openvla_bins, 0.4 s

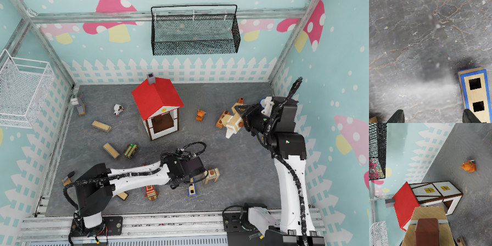R 195 -40 784, -47 -39 79, 41 70 59, 31. L -29 235 932, 0 30 95, 100 7 -2, 59. Camera 986, 2 -51 -86

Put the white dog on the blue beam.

128 128 128 128 128 128 0 156 134 112 128 116 105 131
